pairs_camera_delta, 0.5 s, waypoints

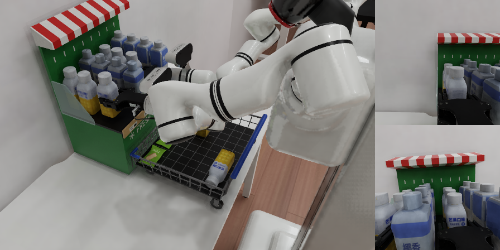R -173 -170 1005, -88 -15 44, 44 -59 68, 46. L -224 -83 873, -89 -17 42, 44 -59 68, 46. Camera 783, 0 -76 -65

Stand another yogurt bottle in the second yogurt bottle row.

R: position x=+0 y=+0 z=+0 grip=-44 | L: position x=-17 y=-1 z=+12 rotation rx=+0.1 ry=-0.2 rz=+0.2 grip=-45
